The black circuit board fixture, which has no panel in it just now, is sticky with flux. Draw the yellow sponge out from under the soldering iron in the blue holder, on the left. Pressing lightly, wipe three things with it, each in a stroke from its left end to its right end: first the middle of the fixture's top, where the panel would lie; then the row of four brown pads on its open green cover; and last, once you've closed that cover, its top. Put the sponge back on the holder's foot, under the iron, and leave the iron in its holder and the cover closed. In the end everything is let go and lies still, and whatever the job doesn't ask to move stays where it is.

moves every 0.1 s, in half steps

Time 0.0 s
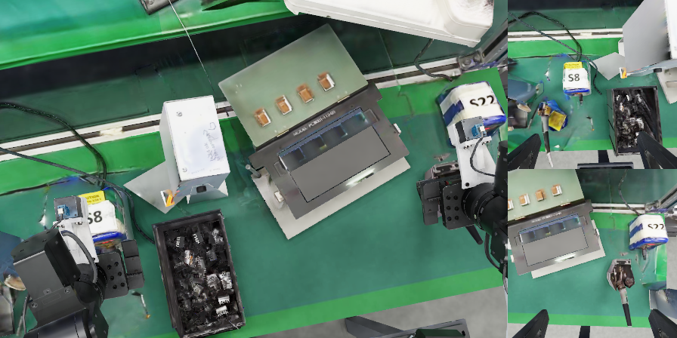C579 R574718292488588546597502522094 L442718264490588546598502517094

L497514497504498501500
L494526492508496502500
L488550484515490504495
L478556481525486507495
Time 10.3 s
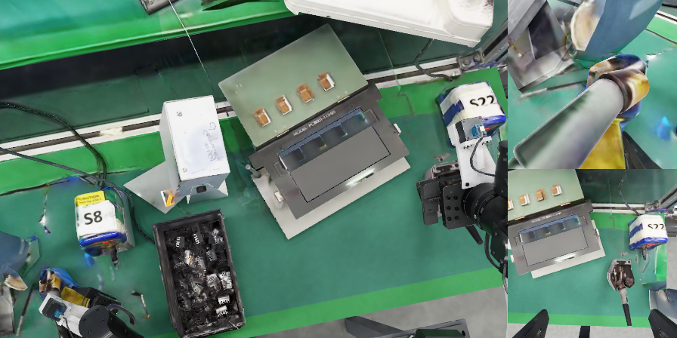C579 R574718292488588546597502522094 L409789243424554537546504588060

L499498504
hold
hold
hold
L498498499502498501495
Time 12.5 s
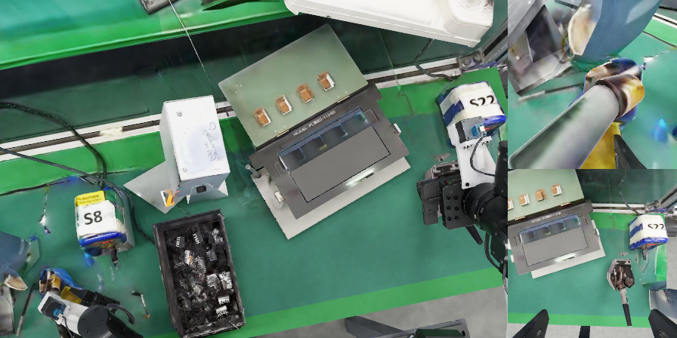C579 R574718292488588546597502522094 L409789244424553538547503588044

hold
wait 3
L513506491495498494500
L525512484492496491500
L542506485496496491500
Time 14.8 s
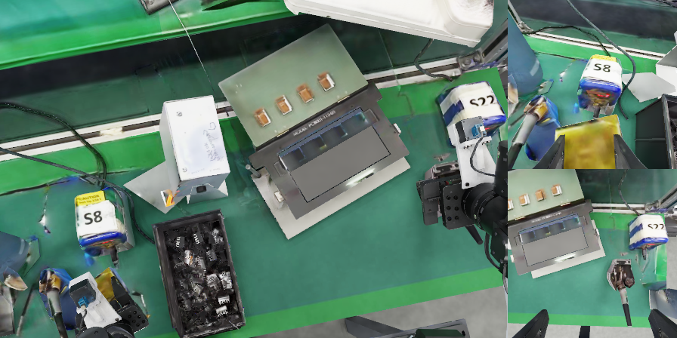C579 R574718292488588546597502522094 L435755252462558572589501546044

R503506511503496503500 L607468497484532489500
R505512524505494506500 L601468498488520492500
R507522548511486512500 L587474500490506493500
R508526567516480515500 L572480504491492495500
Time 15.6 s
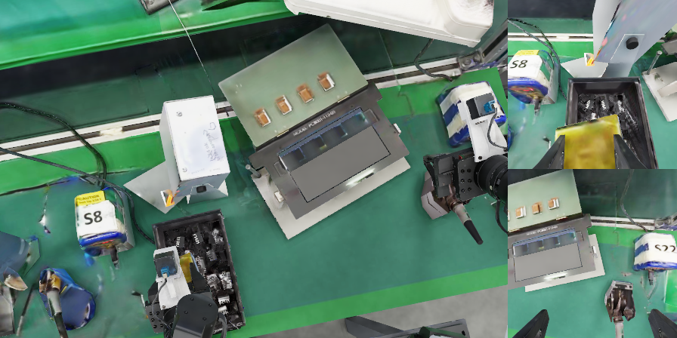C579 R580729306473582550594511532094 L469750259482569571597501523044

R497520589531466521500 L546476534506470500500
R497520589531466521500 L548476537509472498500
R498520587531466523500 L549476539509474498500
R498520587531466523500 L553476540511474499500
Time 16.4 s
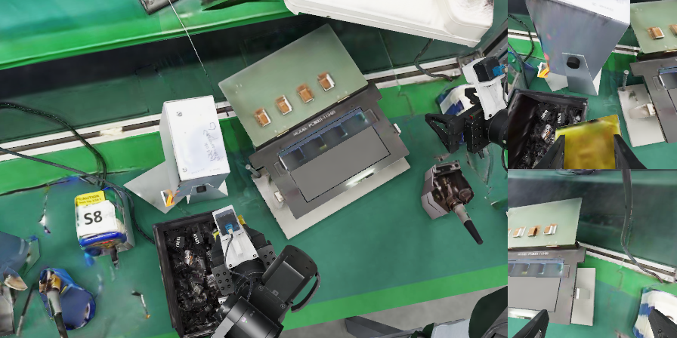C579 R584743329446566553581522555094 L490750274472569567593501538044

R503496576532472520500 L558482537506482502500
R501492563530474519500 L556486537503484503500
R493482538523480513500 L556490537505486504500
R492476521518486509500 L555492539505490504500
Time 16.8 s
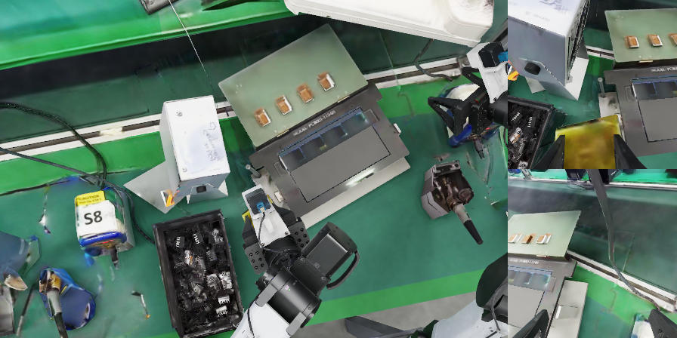C579 R585747339437556553573522564094 L502750283469568566590498543044

R491474510512490508500 L533490524505492506500
R492474506510494507500 L533490528505496504500
R494478507509494507500 L538490536508498502500
R494482505507496506500 L536490533508498502500
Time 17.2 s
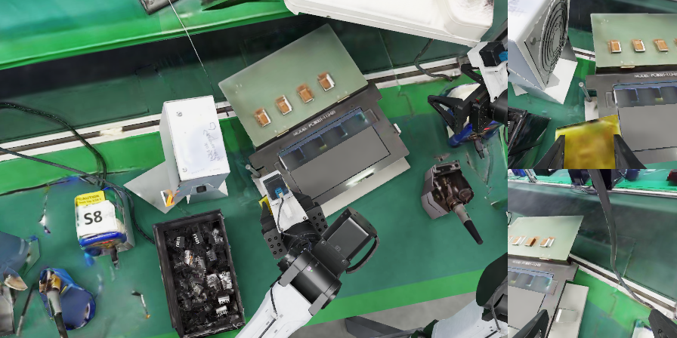C579 R585745340434553554571520567094 L511751290469567567589496545044

R497484503505496504500 L542498543512504501500
R499492502 L541500545515508500500
R499498502 L539496545515510500500
R500504500 L535498543514514502500
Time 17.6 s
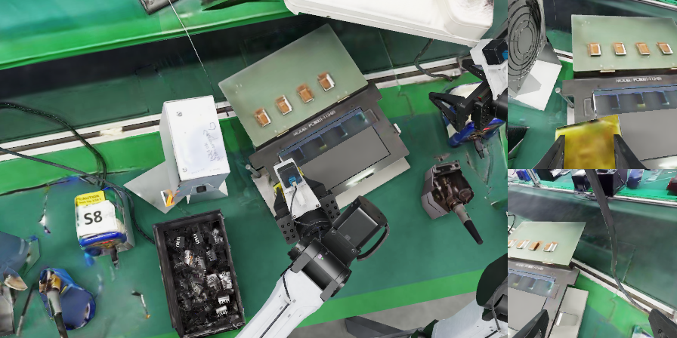C579 R584743340433550554570519569094 L517754296473564572590491542044

R501508498 L528500539511516505500
R501506498 L523504536509516505500
L515514529504514507500
L510518522502512509500
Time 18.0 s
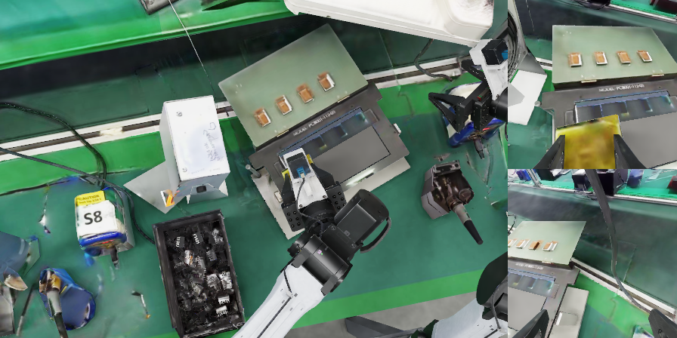C579 R584744340433551554570520569094 L520754302478559577593488536044

L507520512497512510500
L504522507495510509500
L501524504493510510500
L499528502490510512500
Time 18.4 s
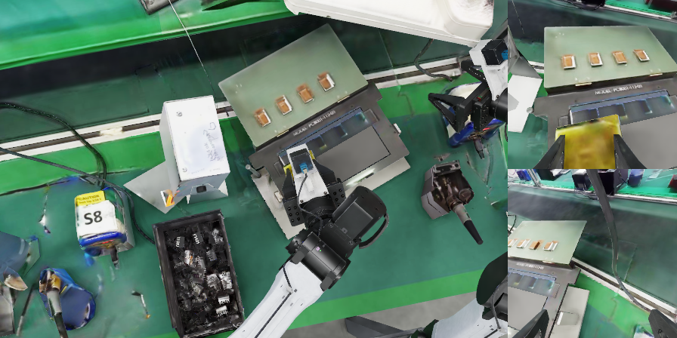C579 R584744340433551554570520569094 L521755304479558578594490532044

L498530499490510512500
L499526498491508510500
L501520496491506508500
L501514496494504507500
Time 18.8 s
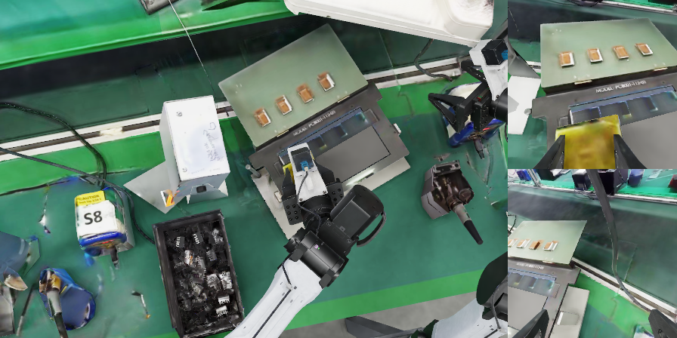C579 R584744340433551554570520569094 L521757304480559578595493530044

L501512496494504507500
L499510496494504505500
L499510496494504505500
L499510496494502505500
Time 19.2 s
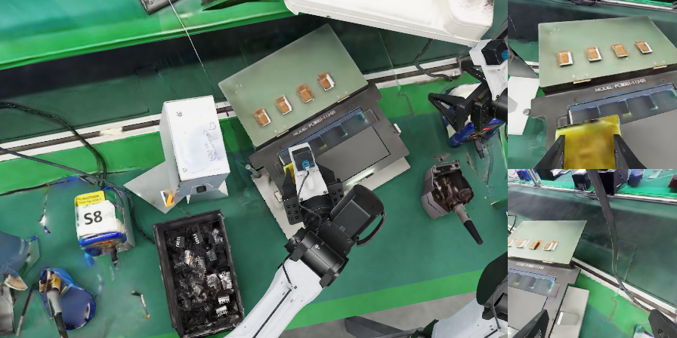C579 R584744340433551554570520569094 L521758304480560578595494529044

L499508496494502505500
L497506495
L499502496
hold
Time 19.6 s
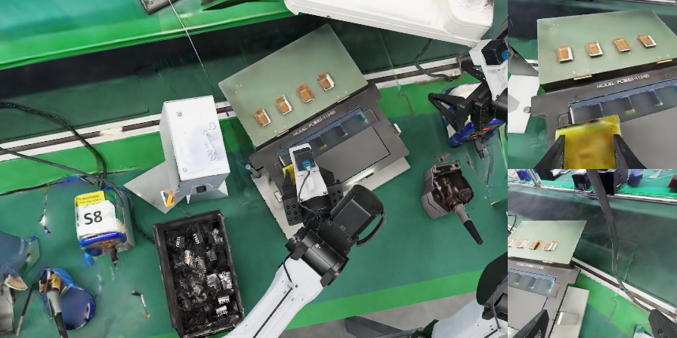C579 R584744340433551554570520569094 L521759304480561576596496528044

L500496500
L502494501
L501494502
L501494502
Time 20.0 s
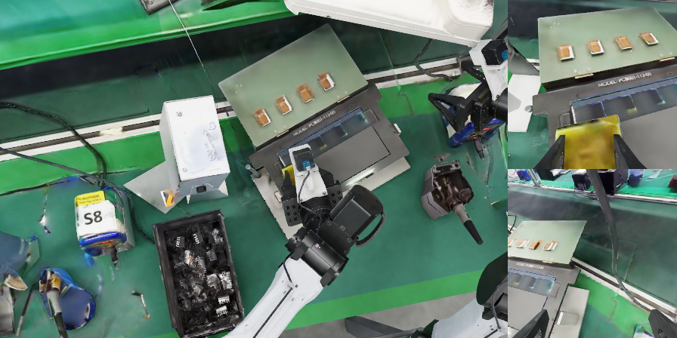C579 R584744340433551554570520569094 L520760303479562576596497528044

L503492503
L503494503
L501494502
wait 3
L499516502
L501532502
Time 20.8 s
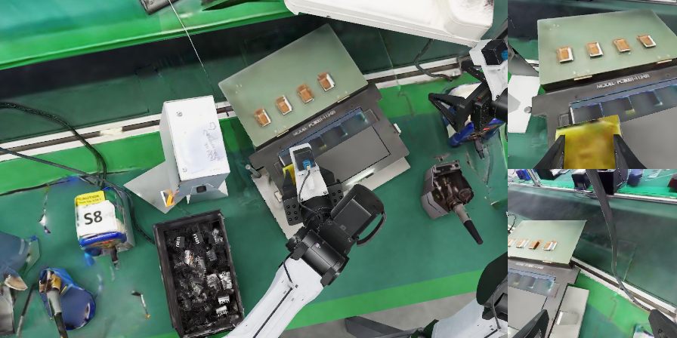C579 R584744340433551554570520569094 L521759304480561577596496528044

L499550496496502501500
L496570486488502505500
L501570484484504504500
L511558484485506500500
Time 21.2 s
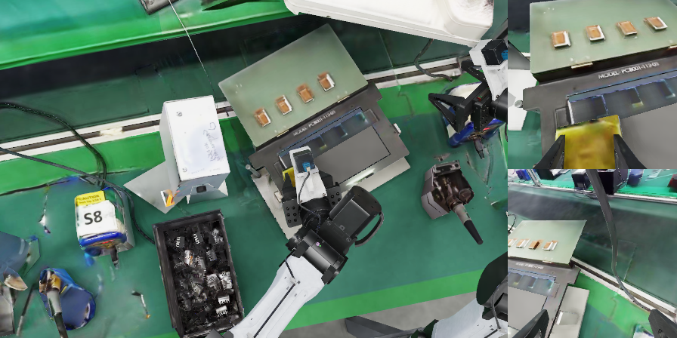C579 R584744340433551554570520569094 L521765303480563575596498528044

L530540496491510495500
L550534506494516492500
L572534519494520492500
L586534527493524494500
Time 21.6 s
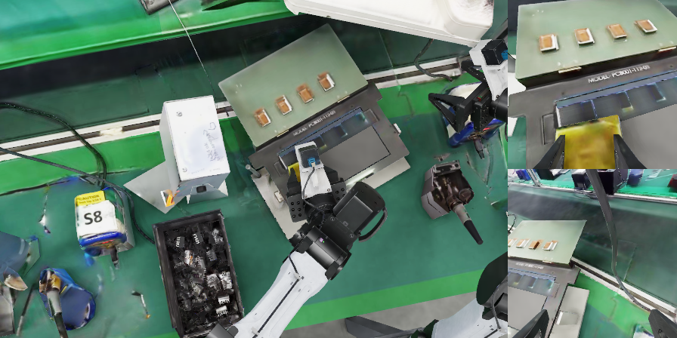C579 R584744340433551554570520569094 L525765306483562576597496525044

L596538530491528495500
L597542524490530499500
L596544521490530499500
L596546519489530501500
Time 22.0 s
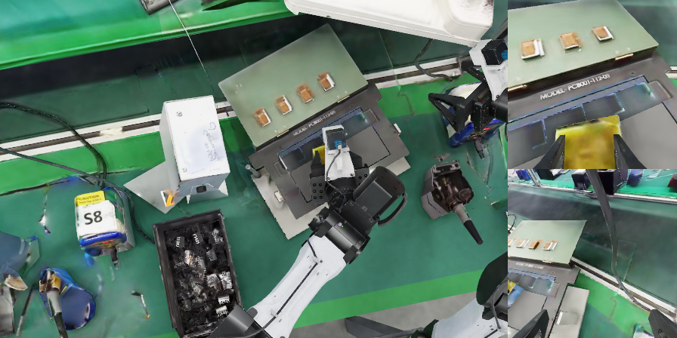C579 R584744340433551554570520569094 L536765314490562578599496516044

L594548519489530501500
L594550519487532502500
L593554516487532502500
L593558516484532504500
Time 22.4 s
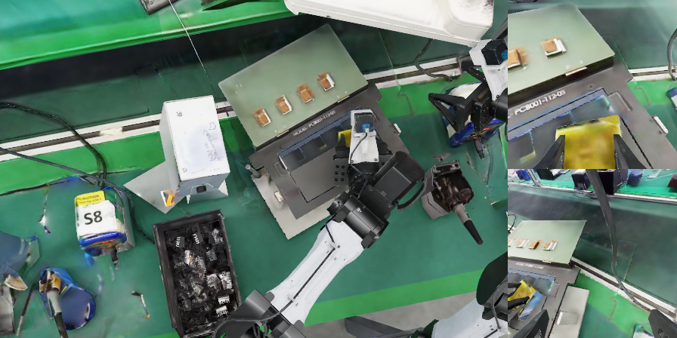C579 R584744340433551554570520569094 L549765321499560580600495505044

L590562511484532506500
L590564511483532508500
L562552501488522507500
L534538491490514507500
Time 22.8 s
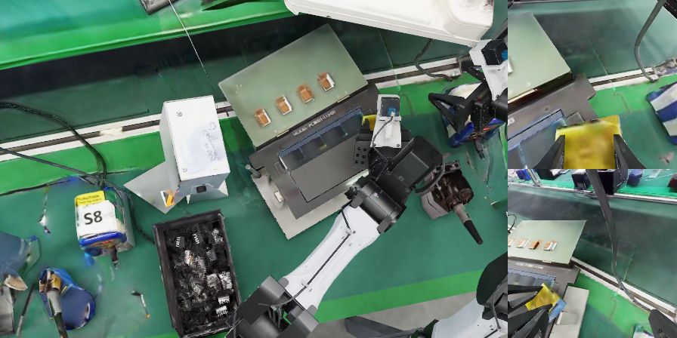C579 R584744340433551554570520569094 L559765327506559580600494496044

L508506488494506507500
L501468496501502504500
L490434499
L480400505
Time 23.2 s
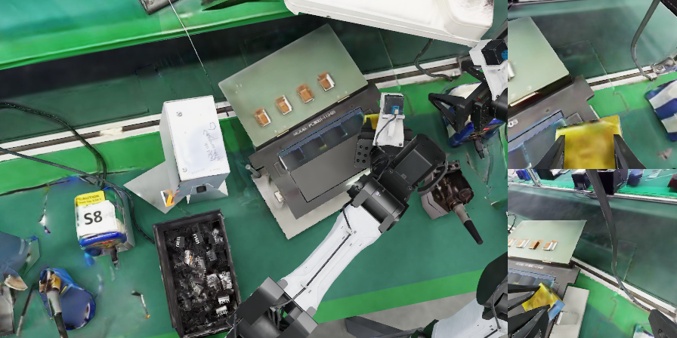C579 R584744340433551554570520569094 L559761327507561579600496494044

L460402503501498498500
L438410505499494496500
L418432503499490496500
L412446504500488492500
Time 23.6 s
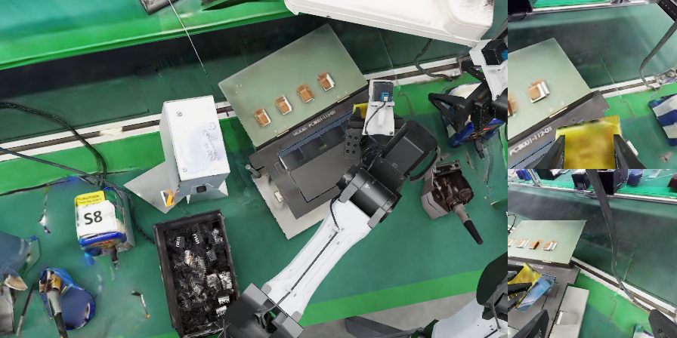C579 R584744340433551554570520569094 L550752329504561579600496498044

L412466495498488491500
L416474495498488491500
L421474498501488490500
L423470501502488486500
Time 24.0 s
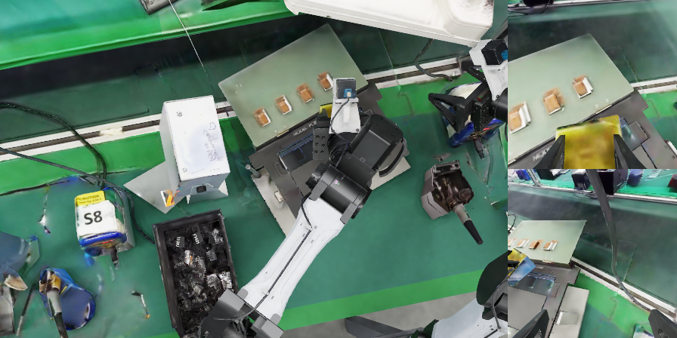C579 R584744340433551554570520569094 L537753329498565576600498504044

L423466501504486485500
L421464500504486485500
L423462501504486485500
L423466501504486485500
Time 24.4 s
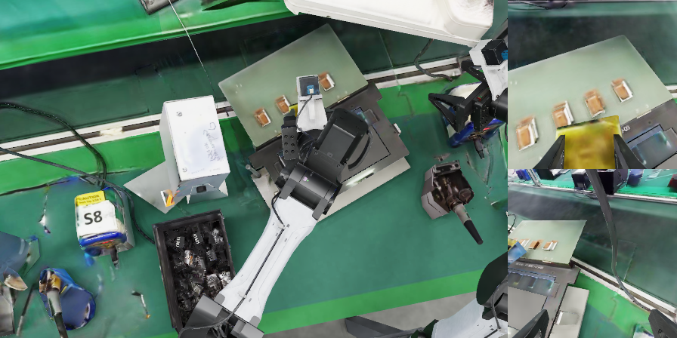C579 R584744340433551554570520569094 L523753329494567574599497511044

L429466502506488485500
L437470501506490487500
L451468503508492488500
L464472502508494488500
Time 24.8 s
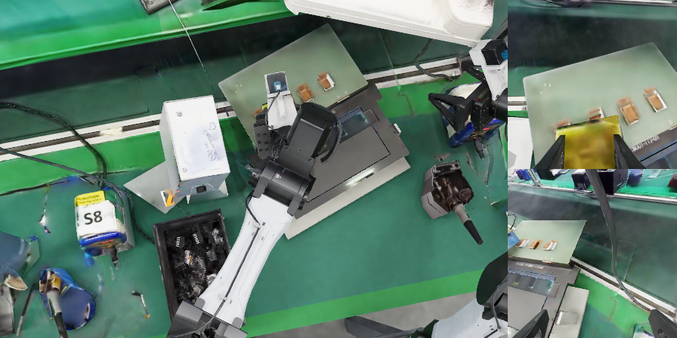C579 R584744340433551554570520569094 L510752330490568572598494519044

L473476501508494488500
L479478500507496490500
L482478499509496490500
L484476499509496490500
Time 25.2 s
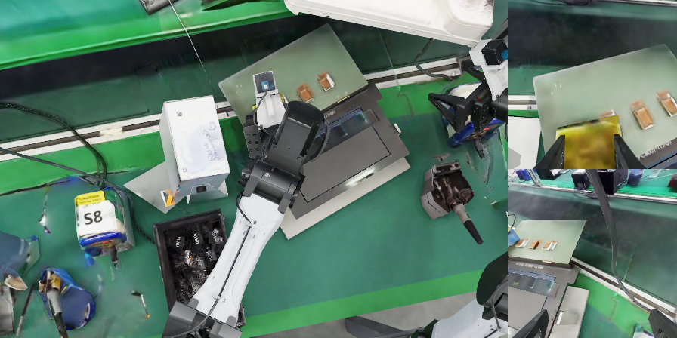C579 R584744340433551554570520569094 L507754330490569572598493520044

L490472499511496491500
L494474498509498490500
L497478495509498492500
L497482495506498493500
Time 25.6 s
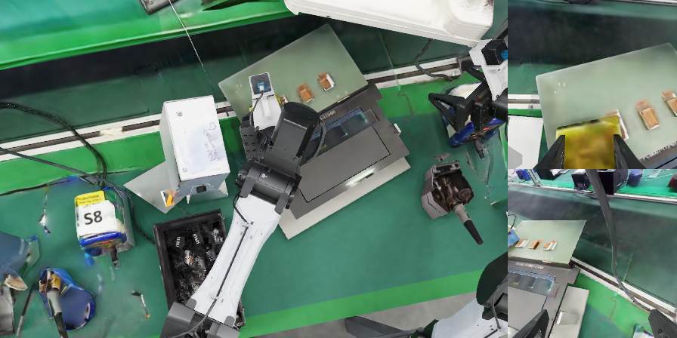C579 R584744340433551554570520569094 L505754330490569571598493521044

L499480498508498494500
L499476498509498492500
L499478498509498492500
L499476498509498492500
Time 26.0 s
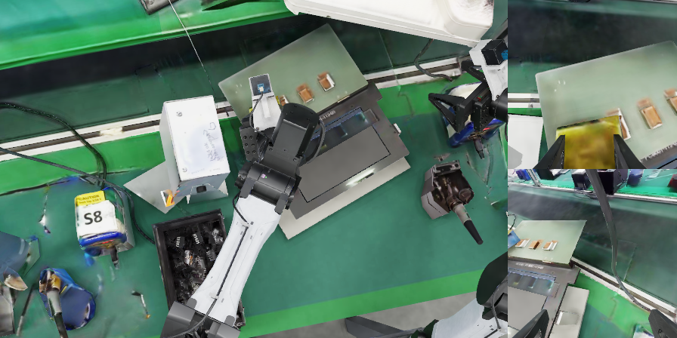C579 R584744340433551554570520569094 L505755329490570571598493521044

L498472499509498492500
L500470500509498492500
L500472500508498494500
L500482500506498495500
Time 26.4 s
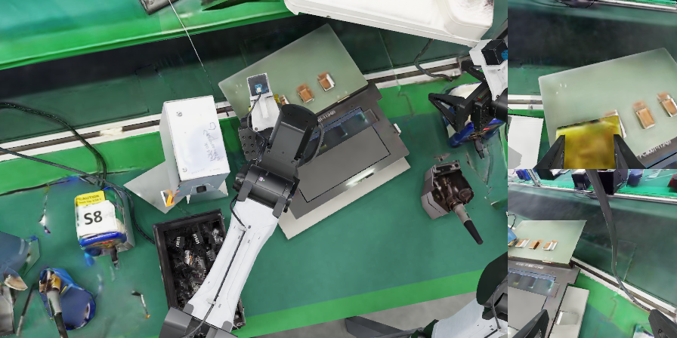C579 R584744340433551554570520569094 L505752329491567573597490521044

L500494500
L500506500
L500508500
L500508500
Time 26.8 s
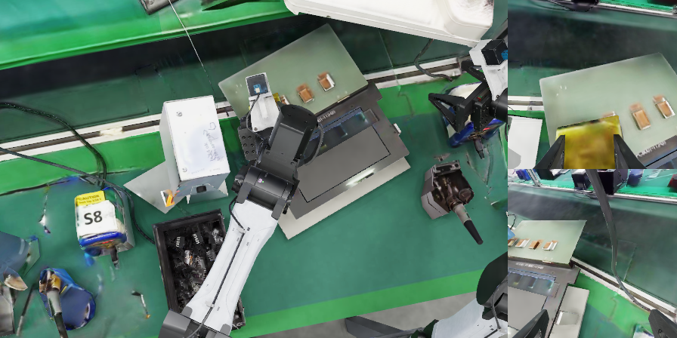C579 R584744340433551554570520569094 L505751329491567574597489522044

L500508500
L500508500
L500508500
L500508500
L500508500
L500506500
L500506500
L500506500
L500506500
L500506500
L500506500
L500506500
L500506500
L500522500
L500538500
L498556491493500502500
L499566487489502503500
L507554490489504501500
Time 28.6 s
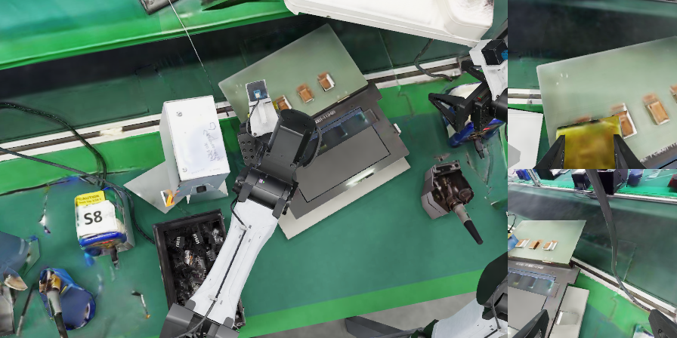C579 R584744340433551554570520569094 L505758328490570571597491522044

L513544489490506499500
L535536500493510496500
L555534510497516495500
L579534523499522496500
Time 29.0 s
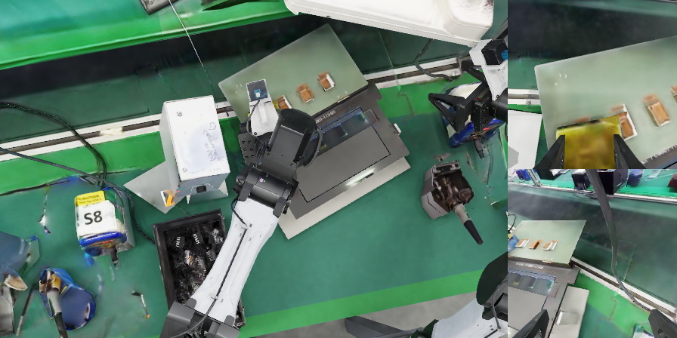C579 R584744340433551554570520569094 L505758329490569571597491522044

L596534534501526496500
L616538539503532497500
L627542535502536499500
L629546529500538500500
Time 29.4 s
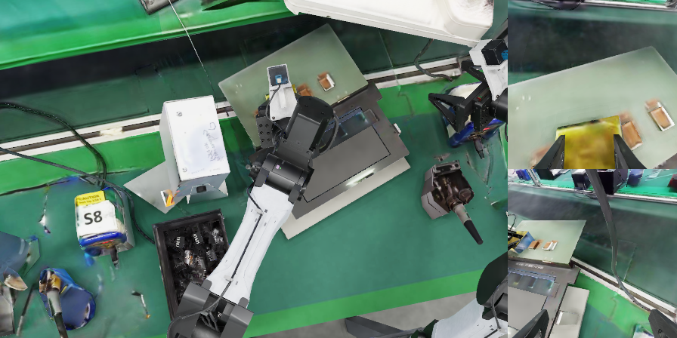C579 R584744340433551554570520569094 L514758337494565576599491515044

L630544527498538499500
L635548524499540498500
L636550520496540499500
L634556518494540498500
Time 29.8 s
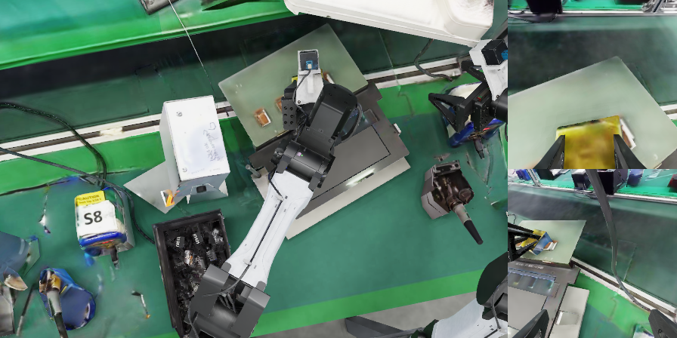C579 R584744340433551554570520569094 L527758345501560580600492504044

L634556518494540498500
L603544505494532498500
L573534494494526498500
L543496489496516499500
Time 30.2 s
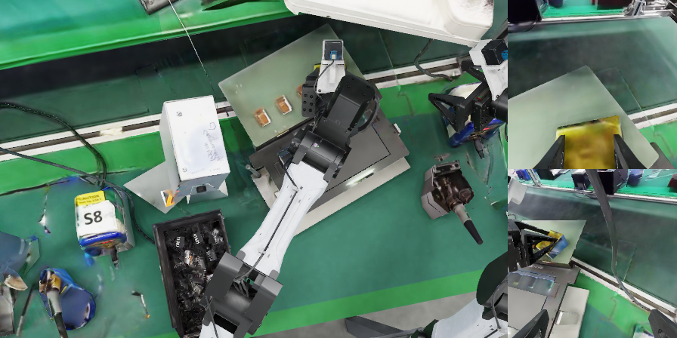C579 R584744340433551554570520569094 L536758350507557582600492497044

L532458497503512497500
L524438476503510497500
L513424456502506499500
L499430431500502500500
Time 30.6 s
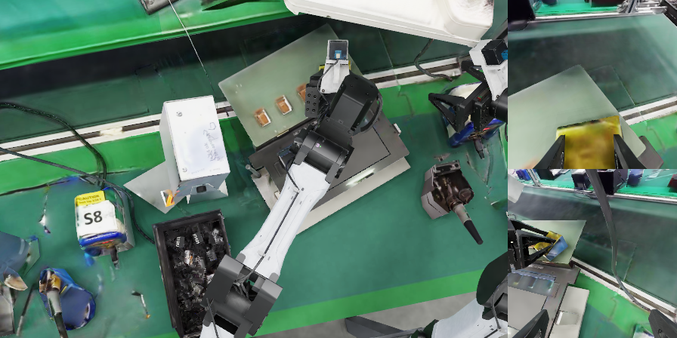C579 R584744340433551554570520569094 L537757347510560580599492493044

L493414415502498499500
L487410407507492498500
L482418410507488498500
L478434410507486498500
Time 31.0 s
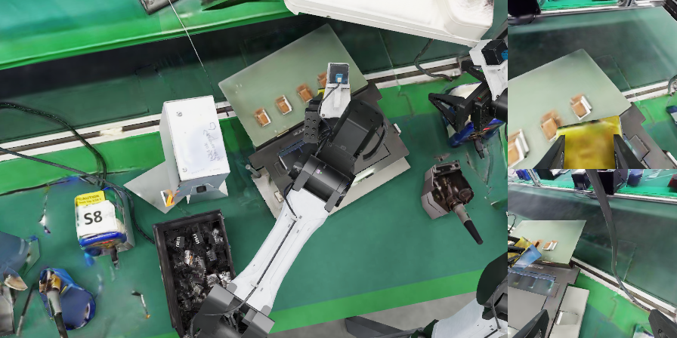C579 R584744340433551554570520569094 L536751335509562578600493494044

L473446413504484499500
L471450413504482499500
L470448415504482499500
L469446412506482500500
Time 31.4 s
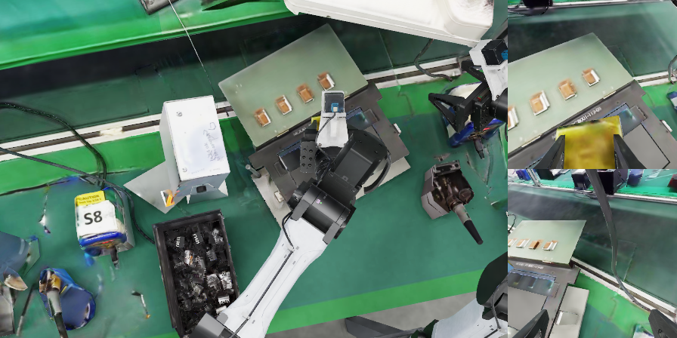C579 R584744340433551554570520569094 L533748322503564577600495500044

L468448410504482499500
L466452409504482501500
L466456409504480501500
L462460408503480503500
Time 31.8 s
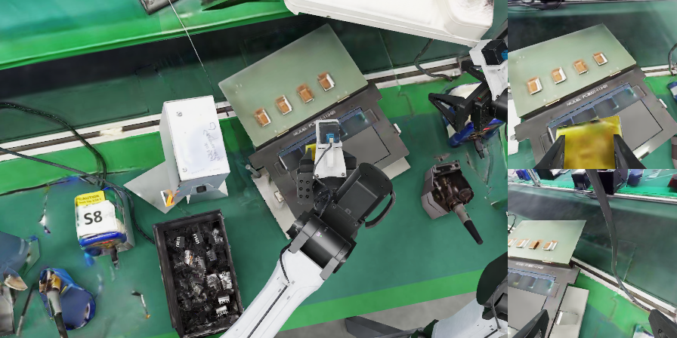C579 R584744340433551554570520569094 L529744307498565576600496507044

L460464407501480502500
L458466407501480502500
L456466406501480502500
L454468406501480504500
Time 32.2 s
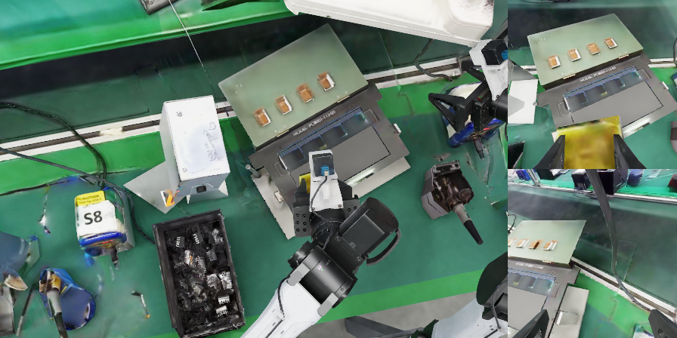C579 R584744340433551554570520569094 L526742294492567574599497513044

L455470410501480504500
L459476432501484504500
L461480441503484505500
L462482445503486505500
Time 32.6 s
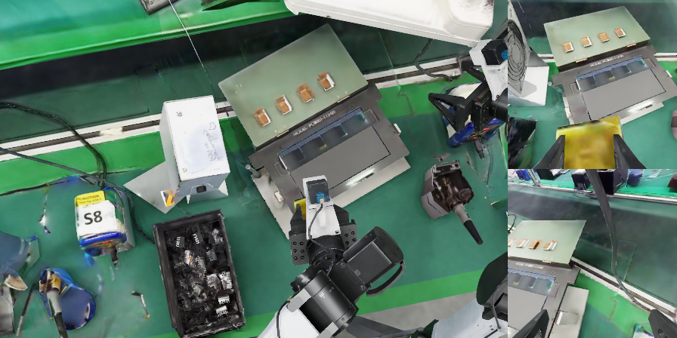C579 R584744340433551554570520569094 L523740284488568572598498518044

L463480448503488505500
L468478451503490505500
L471476463505490504500
L471480469505492506500
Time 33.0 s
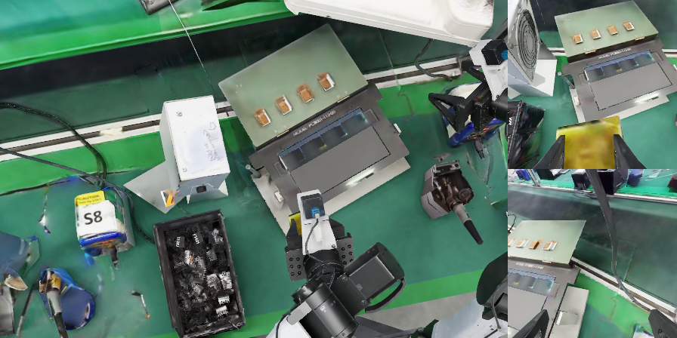C579 R584744340433551554570520569094 L522740278485569571598499521044

L473480471505492506500
L473478471505492504500
L475476472507494504500
L475476472507494504500
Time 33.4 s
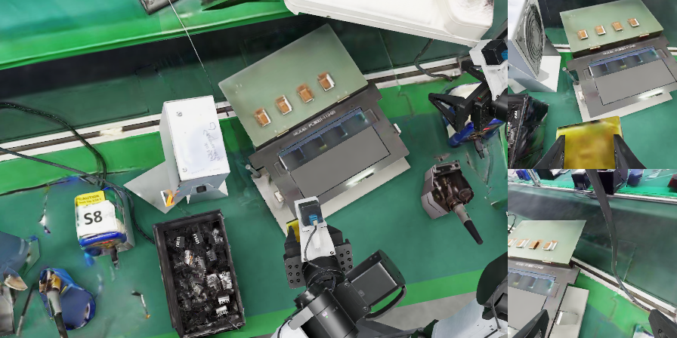C579 R584744340433551554570520569094 L521740276483570570597500523044

L474476474507494504500
L477480479507494504500
L477482485507496504500
L478482490507496504500
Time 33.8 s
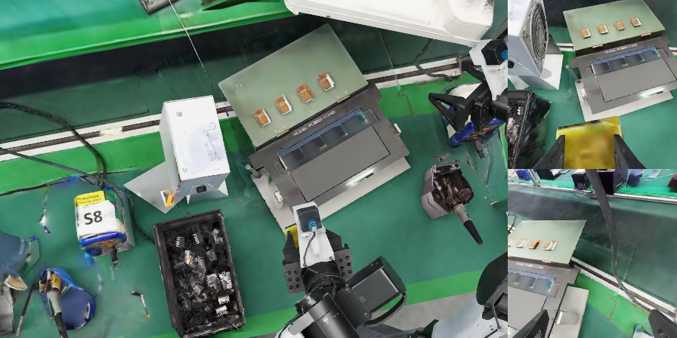C579 R584744340433551554570520569094 L520739274482569570597500525044

L480480490507498504500
L482480491507498504500
L482480491507498504500
L483482493505498504500
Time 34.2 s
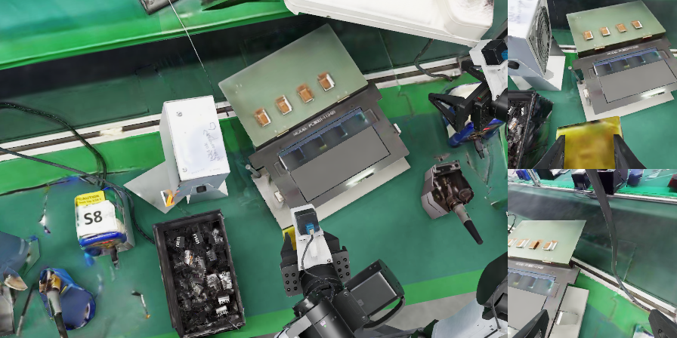C579 R584744340433551554570520569094 L519738273481568571597500525044

L489488495
L494498498
hold
hold
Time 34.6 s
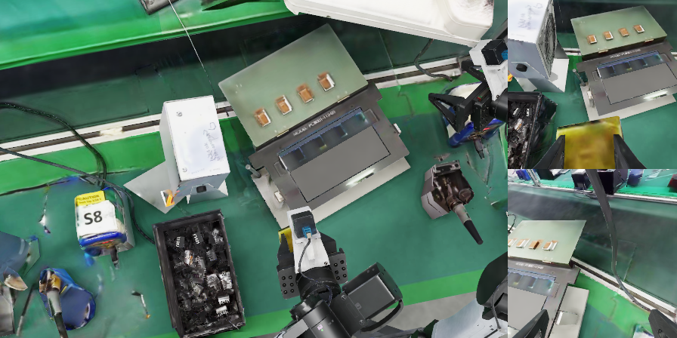C579 R584744340433551554570520569094 L517737273480567572597501526044

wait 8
R482504499
R468508497498500501500
R443512494495500503500
R423504492495500503500
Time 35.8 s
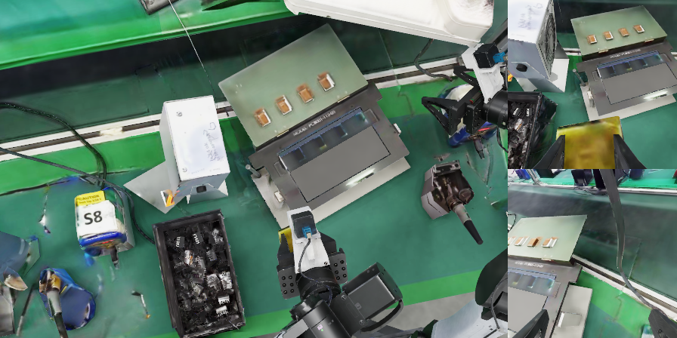C579 R581749339432552551570524568094 L517737273480567572597501526044

R409494492498500501500
R410488495
R416488501500504500500
R420494504500506500500
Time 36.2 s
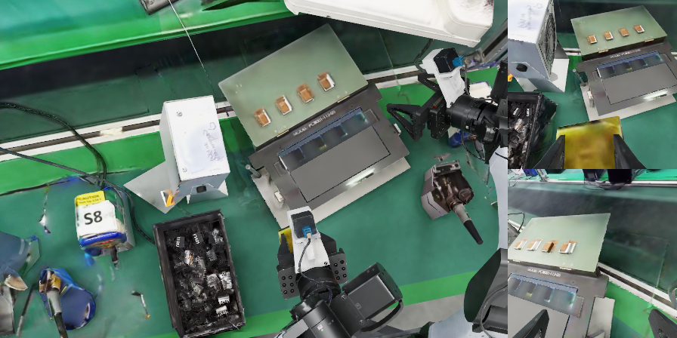C579 R567751337430553548568527568094 L517737273480567572597501526044

R421498513498506501500
R422502517497508503500
R428500533498510506500
R435506546496512505500
